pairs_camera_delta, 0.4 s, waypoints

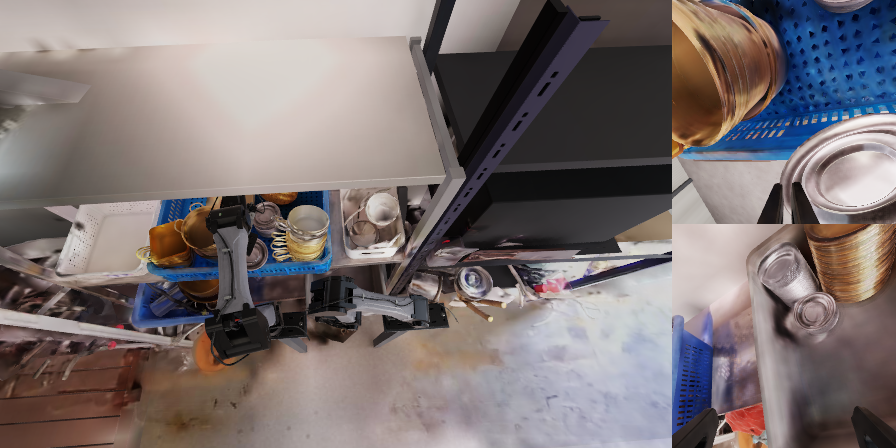R -13 268 1185, -23 -40 89, 86 34 38, 92. L -301 70 867, -35 33 88, 90 37 22, 7. Camera 1003, 0 -46 -89

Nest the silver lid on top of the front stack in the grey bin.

R: position x=-4 y=-15 z=-73 rotation rx=-1.4 ry=+2.8 rz=-12.7 grip=-1 | L: position x=+28 y=+27 z=-7 rotation rx=-1.2 ry=+8.8 rz=-3.6 grip=-7
